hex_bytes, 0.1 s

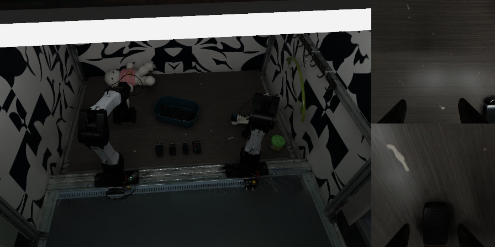R 322 1112 904, -17 98 4, 26 0 96, 58. L -295 1031 903, -1 98 19, 100 0 8, 65. Camera 1138, 0 75 66, 100 0 0

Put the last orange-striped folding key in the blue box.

8028077FD8008008005D78008008008008008004C3
